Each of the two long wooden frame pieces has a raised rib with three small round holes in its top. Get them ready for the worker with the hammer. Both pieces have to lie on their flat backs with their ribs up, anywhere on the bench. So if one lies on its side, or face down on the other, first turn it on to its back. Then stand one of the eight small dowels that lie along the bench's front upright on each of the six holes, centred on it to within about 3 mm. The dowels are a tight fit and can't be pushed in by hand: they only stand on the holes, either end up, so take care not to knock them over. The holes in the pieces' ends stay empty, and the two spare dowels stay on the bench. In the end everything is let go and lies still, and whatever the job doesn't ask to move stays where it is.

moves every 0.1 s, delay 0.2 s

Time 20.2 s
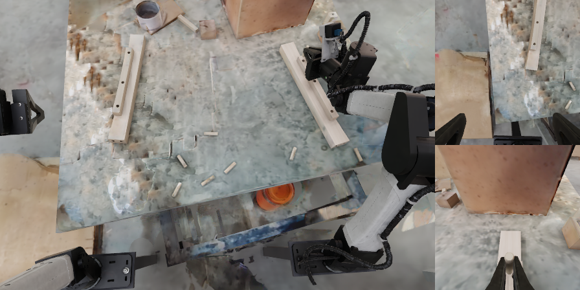C569 R572654388467532589594501535009 L414608306498590543600499507094

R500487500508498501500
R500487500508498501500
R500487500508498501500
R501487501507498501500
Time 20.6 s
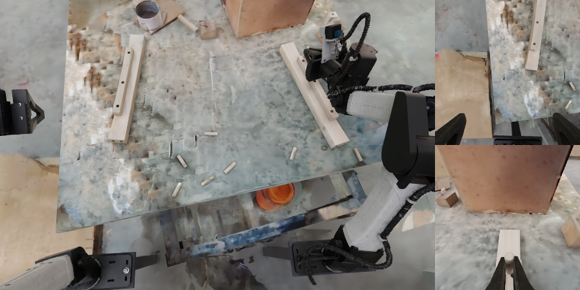C569 R572654388467532589594501535009 L414608306498590543600499507094

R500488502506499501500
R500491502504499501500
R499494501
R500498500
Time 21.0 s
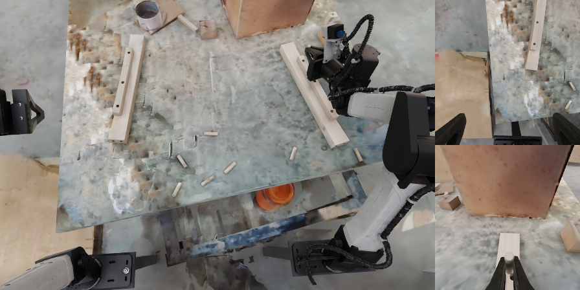C569 R573653388465528589593500536009 L414608306498590543600499507094

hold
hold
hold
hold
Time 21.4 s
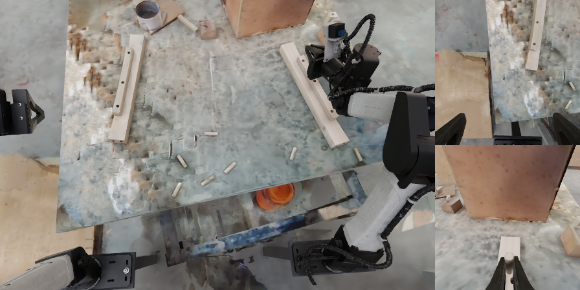C569 R572651388464525590593500537009 L414608306498590543600499507094

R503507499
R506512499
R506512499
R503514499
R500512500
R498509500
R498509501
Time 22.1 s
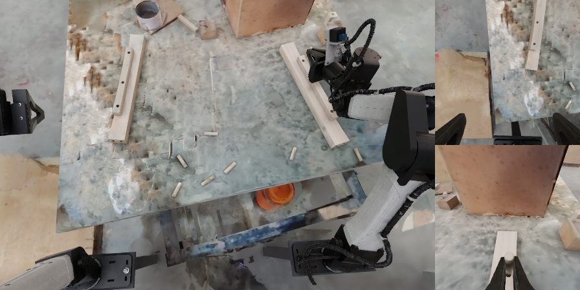C569 R574655388465527590593501536009 L414608306498590543600499507094

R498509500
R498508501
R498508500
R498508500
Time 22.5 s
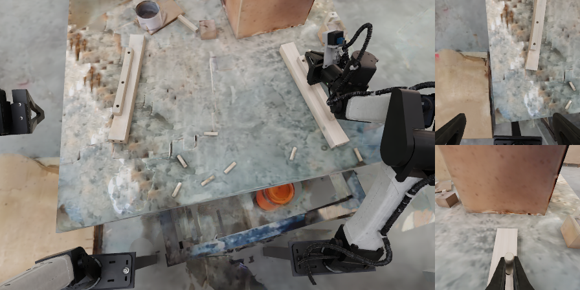C569 R574657388465526590593501536009 L414608306498590543600499507094

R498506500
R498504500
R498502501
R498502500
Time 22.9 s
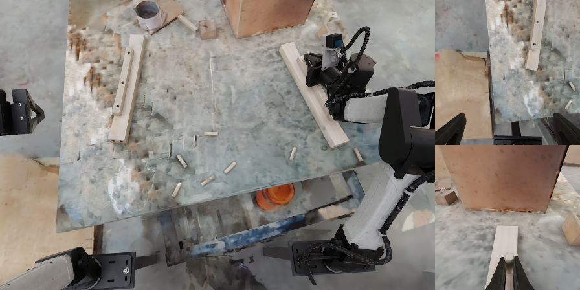C569 R574659388465526590593501536009 L414608306498590543600499507094

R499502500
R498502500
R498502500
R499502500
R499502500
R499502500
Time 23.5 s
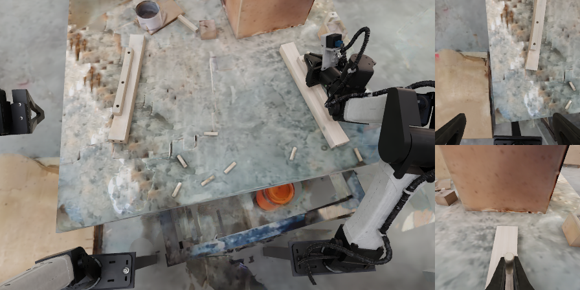C569 R574659388465526590593500536009 L414608306498590543600499507094

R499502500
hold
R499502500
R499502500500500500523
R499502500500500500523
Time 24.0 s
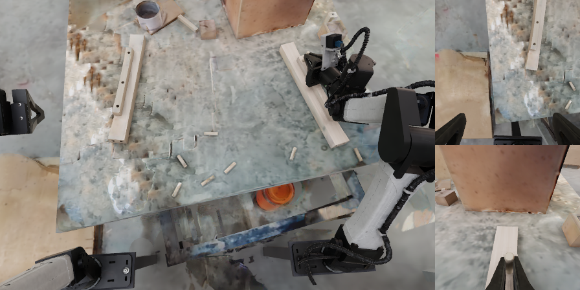C569 R574659388465525590593500537009 L414608306498590543600499507094

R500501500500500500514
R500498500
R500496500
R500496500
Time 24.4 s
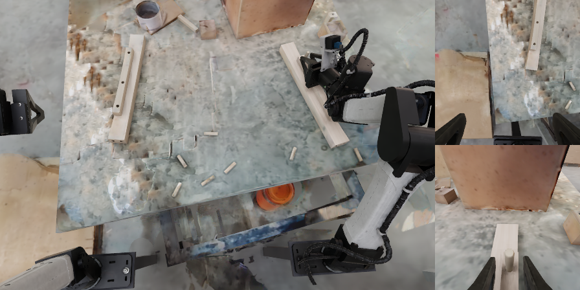C569 R574661388465526590593501537031 L414608306498590543600499507094

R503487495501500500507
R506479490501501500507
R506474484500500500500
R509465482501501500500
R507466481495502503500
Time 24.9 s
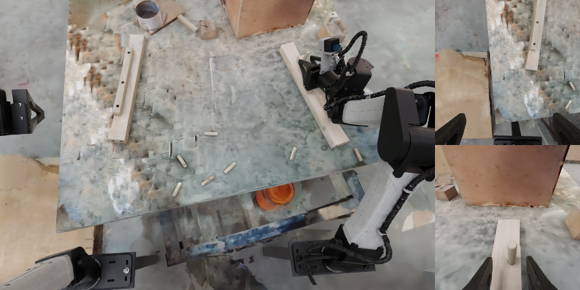C569 R574662386464528589593502537037 L414608306498590543600499507094

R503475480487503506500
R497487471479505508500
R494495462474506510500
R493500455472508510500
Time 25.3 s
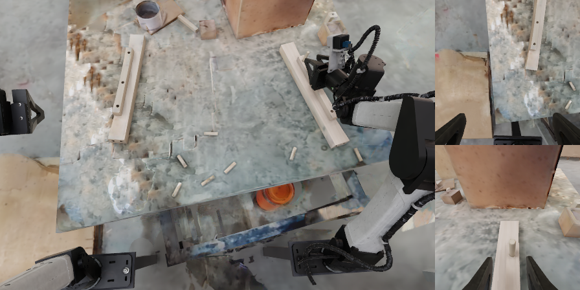C569 R576655381465530589593504536037 L414608306498590543600499507094

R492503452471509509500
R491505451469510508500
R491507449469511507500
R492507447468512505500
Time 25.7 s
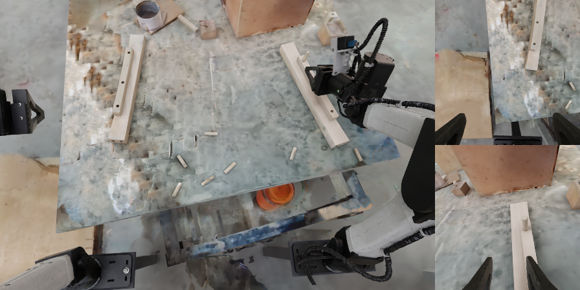C569 R574653371465545582594519530037 L414608306498590543600499507094

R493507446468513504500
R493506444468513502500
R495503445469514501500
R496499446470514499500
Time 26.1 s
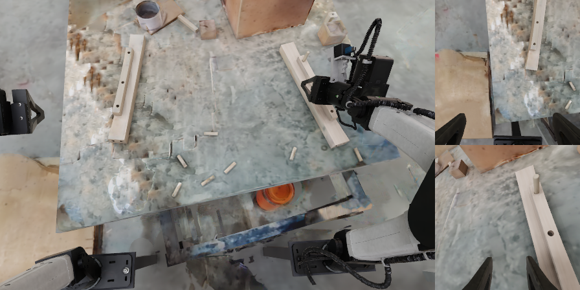C569 R569655356467566567593533514037 L414608306498590543600499507094

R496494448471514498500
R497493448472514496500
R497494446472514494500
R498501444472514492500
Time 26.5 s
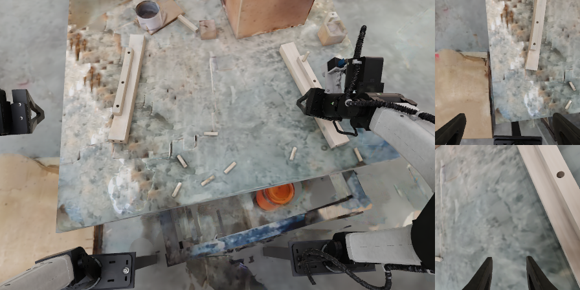C569 R565658342471582549594535496037 L414608306498590543600499507094

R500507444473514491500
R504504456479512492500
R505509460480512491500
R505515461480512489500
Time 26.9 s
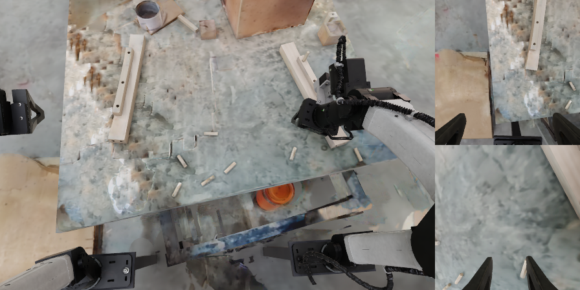C569 R561661329478593528594528480038 L414608306498590543600499507094

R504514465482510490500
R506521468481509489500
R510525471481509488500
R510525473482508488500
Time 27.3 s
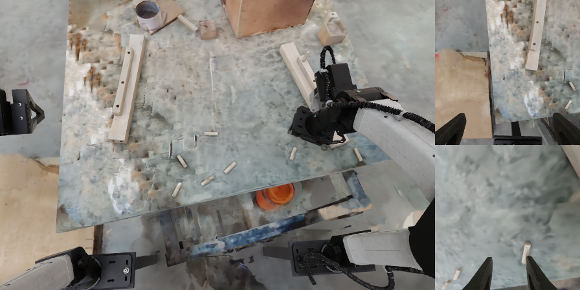C569 R559664323484597518593521470038 L414608306498590543600499507094

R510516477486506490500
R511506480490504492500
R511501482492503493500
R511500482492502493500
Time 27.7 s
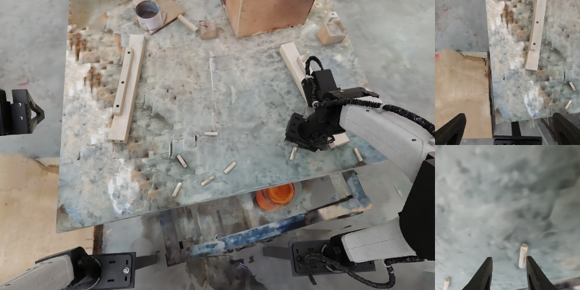C569 R559671320489599508592513463038 L414608306498590543600499507094

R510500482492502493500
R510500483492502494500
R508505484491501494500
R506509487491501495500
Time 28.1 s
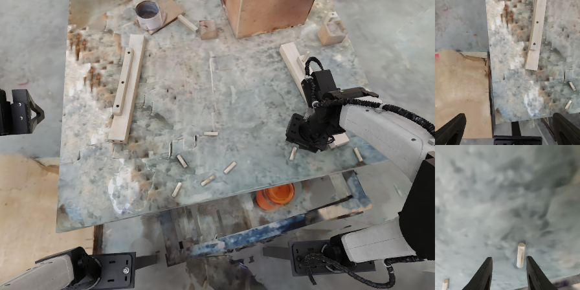C569 R560671319491599507592511462038 L414608306498590543600499507094

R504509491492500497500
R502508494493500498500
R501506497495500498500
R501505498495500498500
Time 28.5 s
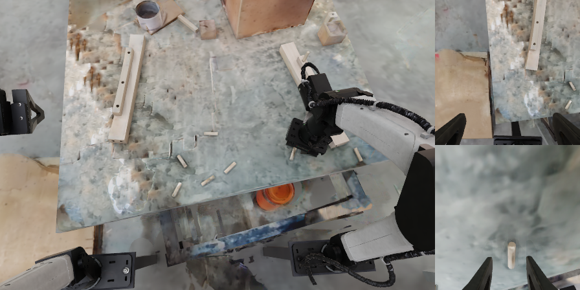C569 R562674316495600500592504461038 L414608306498590543600499507094

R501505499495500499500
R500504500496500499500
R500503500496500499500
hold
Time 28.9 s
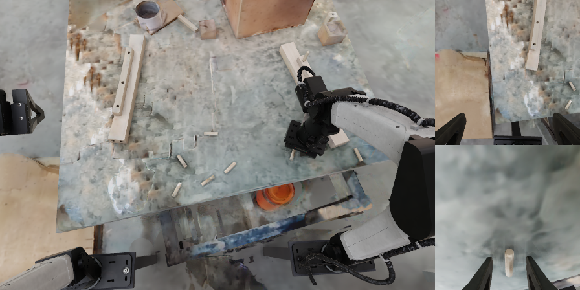C569 R562678315496600495592501460038 L414608306498590543600499507094

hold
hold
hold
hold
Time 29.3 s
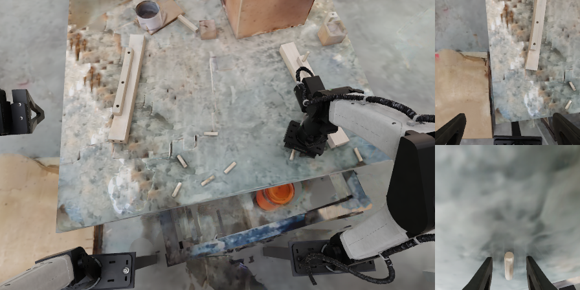C569 R562678315497600493592500460038 L414608306498590543600499507094

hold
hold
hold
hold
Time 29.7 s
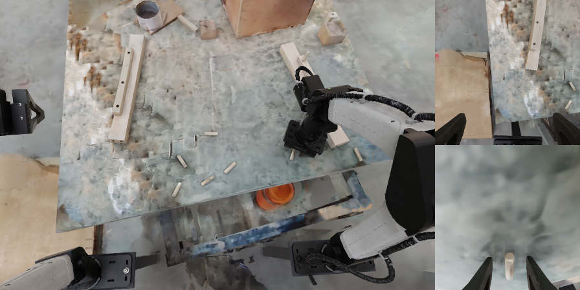C569 R562678315497600492592500460038 L414608306498590543600499507094

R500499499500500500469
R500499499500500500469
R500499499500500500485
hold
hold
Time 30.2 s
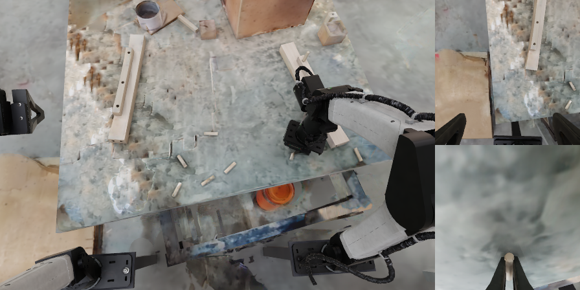C569 R562678315497600492592500460008 L414608306498590543600499507094

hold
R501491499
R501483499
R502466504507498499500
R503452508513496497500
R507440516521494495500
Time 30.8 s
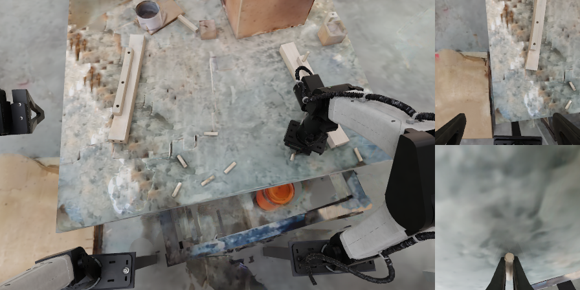C569 R562677315498600491592499460008 L414608306498590543600499507094

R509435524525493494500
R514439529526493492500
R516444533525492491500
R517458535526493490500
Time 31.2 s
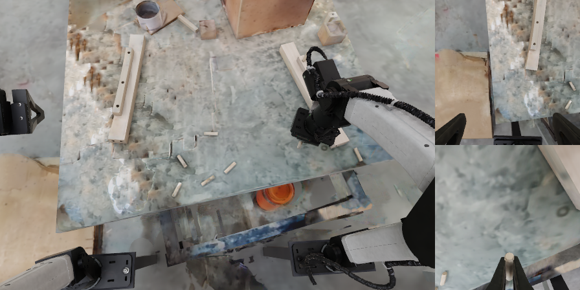C569 R563660320501599510593502463008 L414608306498590543600499507094

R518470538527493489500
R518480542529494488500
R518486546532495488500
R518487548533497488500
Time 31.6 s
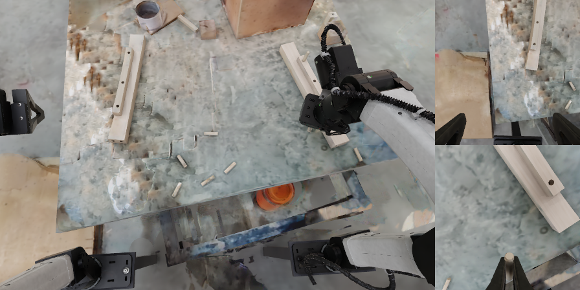C569 R567650327509595529595500469008 L414608306498590543600499507094

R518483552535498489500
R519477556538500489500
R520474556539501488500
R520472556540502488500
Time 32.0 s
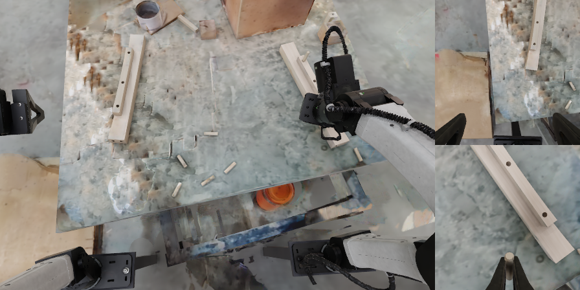C569 R571653336517586548596496473008 L414608306498590543600499507094

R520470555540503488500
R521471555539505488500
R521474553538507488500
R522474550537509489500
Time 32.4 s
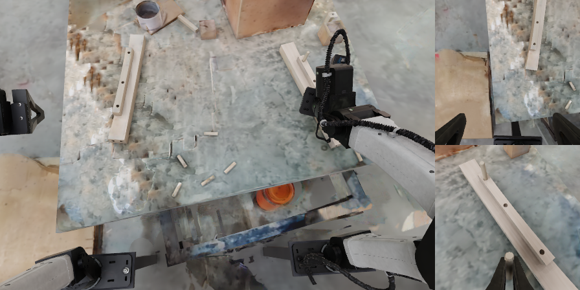C569 R575652348526567569595493471008 L414608306498590543600499507094

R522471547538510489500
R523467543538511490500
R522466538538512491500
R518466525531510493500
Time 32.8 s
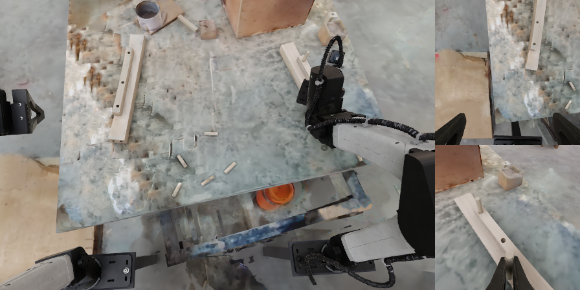C569 R579653361536546581593491463008 L414608306498590543600499507094

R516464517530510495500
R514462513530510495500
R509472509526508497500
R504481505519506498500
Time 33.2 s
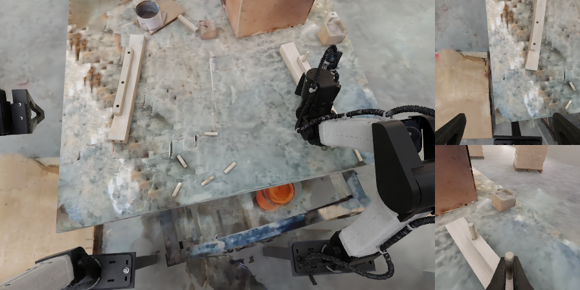C569 R582652368546526585589493454008 L414608306498590543600499507094

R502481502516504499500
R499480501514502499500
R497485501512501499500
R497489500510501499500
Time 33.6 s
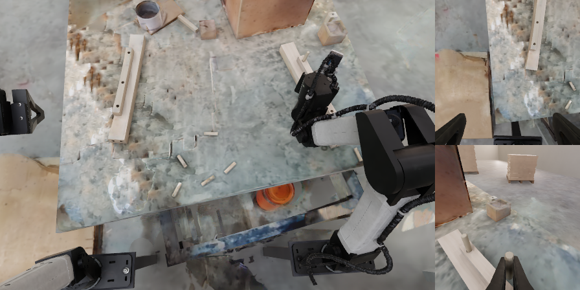C569 R584653369551517584586496449008 L414608306498590543600499507094

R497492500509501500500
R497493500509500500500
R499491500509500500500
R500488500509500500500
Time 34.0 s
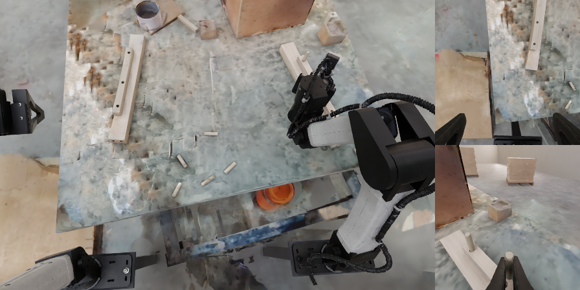C569 R582654369552515584586496448008 L414608306498590543600499507094

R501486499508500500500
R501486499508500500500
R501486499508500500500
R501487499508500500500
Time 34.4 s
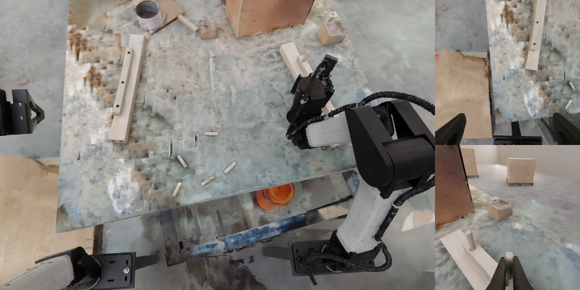C569 R582655370552514585586497448008 L414608306498590543600499507094

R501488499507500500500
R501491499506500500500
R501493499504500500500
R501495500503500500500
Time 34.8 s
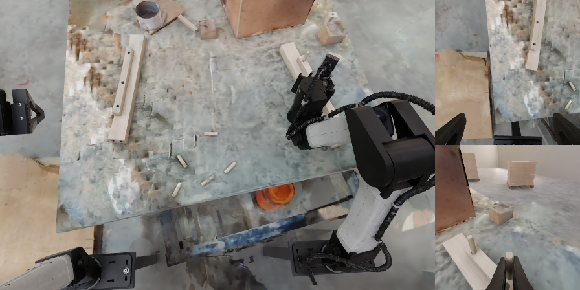C569 R582653370551512585586499448008 L414608306498590543600499507094

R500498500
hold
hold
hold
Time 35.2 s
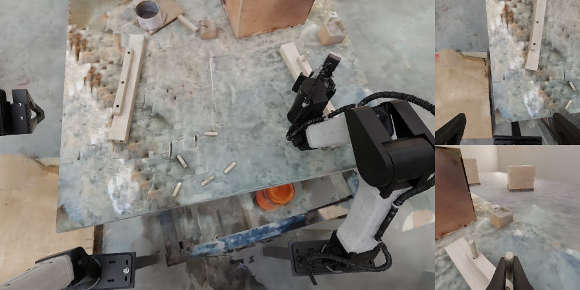C569 R582651370551508585586501448008 L414608306498590543600499507094

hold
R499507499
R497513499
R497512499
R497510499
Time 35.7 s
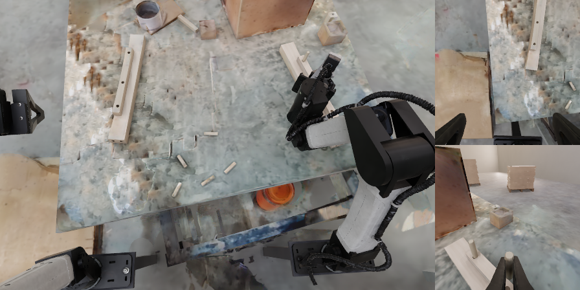C569 R582652369552508585586500448008 L414608306498590543600499507094

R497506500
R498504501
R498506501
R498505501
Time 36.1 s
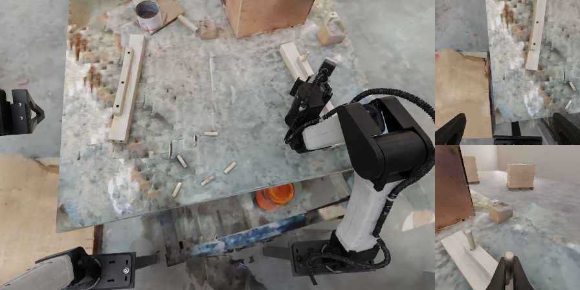C569 R582656369552509585586499448008 L414608306498590543600499507094

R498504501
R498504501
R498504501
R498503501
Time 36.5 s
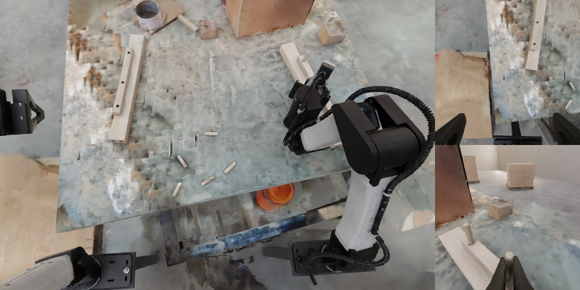C569 R582659369552509585585499448008 L414608306498590543600499507094

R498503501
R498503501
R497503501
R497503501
